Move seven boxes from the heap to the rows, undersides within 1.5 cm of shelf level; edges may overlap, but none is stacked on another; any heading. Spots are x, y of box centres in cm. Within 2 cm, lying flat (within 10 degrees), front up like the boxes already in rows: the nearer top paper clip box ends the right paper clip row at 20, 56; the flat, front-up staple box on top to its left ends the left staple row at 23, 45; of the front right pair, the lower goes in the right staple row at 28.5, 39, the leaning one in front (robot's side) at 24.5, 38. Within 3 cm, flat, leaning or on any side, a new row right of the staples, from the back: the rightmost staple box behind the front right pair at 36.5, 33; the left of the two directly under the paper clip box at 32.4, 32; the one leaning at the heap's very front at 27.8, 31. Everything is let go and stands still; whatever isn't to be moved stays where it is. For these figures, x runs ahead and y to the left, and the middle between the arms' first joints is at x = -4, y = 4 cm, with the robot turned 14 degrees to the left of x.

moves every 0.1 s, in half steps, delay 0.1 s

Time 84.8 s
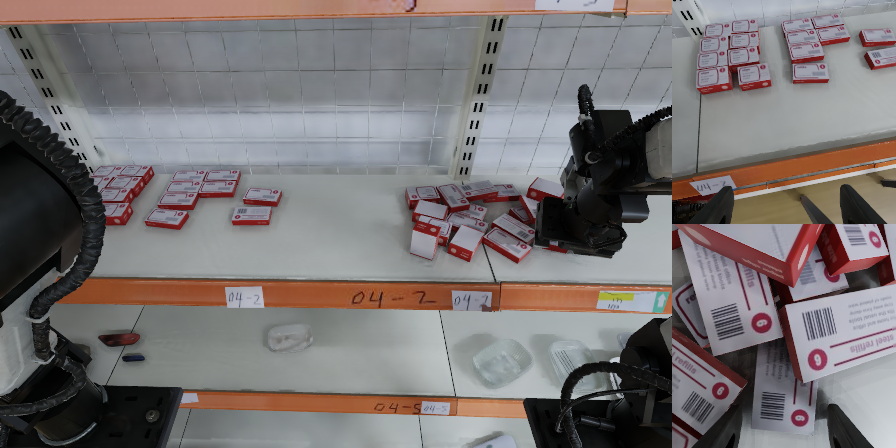C542 R584617365509591541596502474055 L397586342517565574598499479068

R501496507
R500496504
R501496503
hold
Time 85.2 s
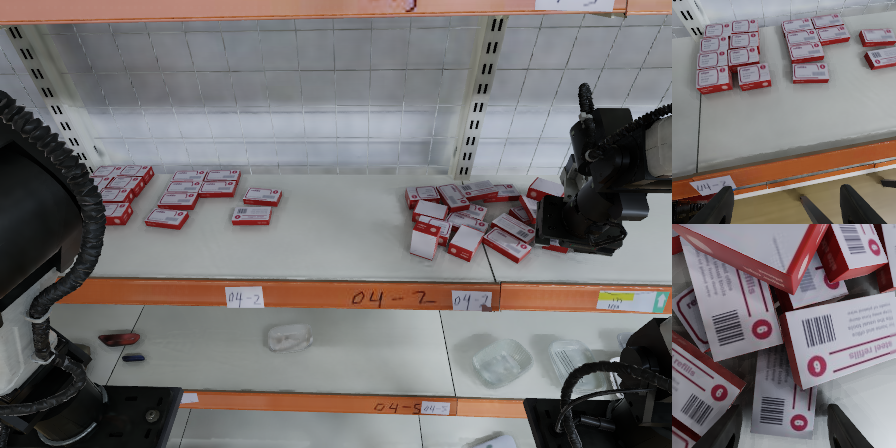C542 R584617366509591541597502474055 L397586342517565574598499479068

hold
hold
hold
R500500500500502500466
R500500500500502500466
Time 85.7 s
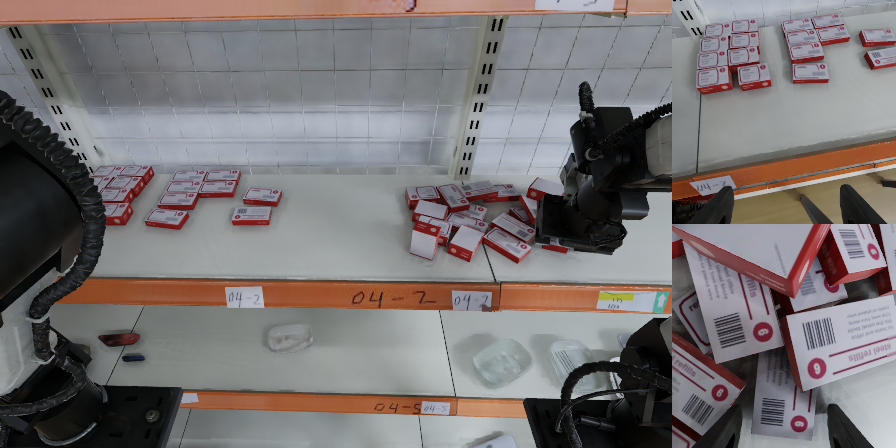C542 R584617366509590542597502475048 L397586342517565574598499479068

R500500500500502500482
R501500498500502500487
R500500500500502500487
R500500500500502500487
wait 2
R493498475498502499490
R485498450496502498490
